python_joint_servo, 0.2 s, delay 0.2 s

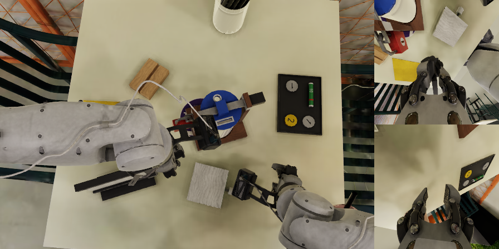R joints -5 -21 -34 -132 -63 10 61, 296 -253 56, 42 -2 -91, 89 -19 42, 41. L joints -4 -61 11 -111 1 10 -65, 303 16 163, -3 -21 -98, -94 -33 10, 0. Camera 215 -20 915, 23 2 -97, 7 -100 0
right.servo_j([-0.094, -0.370, -0.591, -2.298, -1.102, 0.170, 1.067])
right.gripper.move(0.041)
left.servo_j([-0.065, -1.066, 0.191, -1.933, 0.010, 0.167, -1.135])
left.gripper.move(0.000)

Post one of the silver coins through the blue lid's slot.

right.servo_j([-0.050, -0.389, -0.446, -2.174, -0.845, -0.020, 1.182])
left.servo_j([-0.088, -1.023, 0.150, -1.952, -0.062, 0.333, -1.170])
